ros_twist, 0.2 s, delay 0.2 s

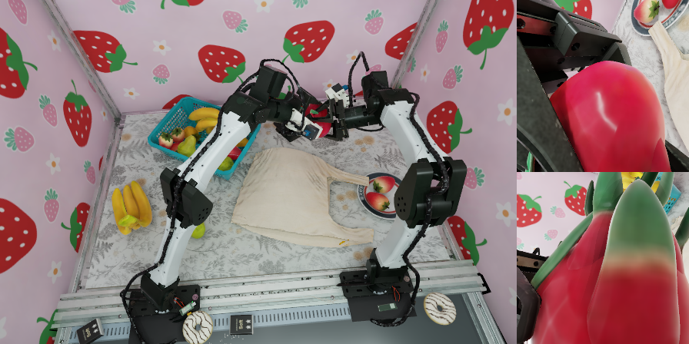R 378 -155 279, 17 92 -35, 11 -37 -92, 76. L 399 -147 286, 23 -81 -54, -39 43 -82, 92. Camera -164 27 900, 54 -2 -84, -8 -100 -2

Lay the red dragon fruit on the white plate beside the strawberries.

right_twist: {linear: {x: -0.007, y: -0.036, z: -0.009}, angular: {x: -0.15, y: -0.16, z: -0.15}}
right_gripper: {position: 0.070}
left_twist: {linear: {x: -0.047, y: 0.144, z: 0.084}, angular: {x: 0.02, y: 0.03, z: 0.01}}
left_gripper: {position: 0.092}
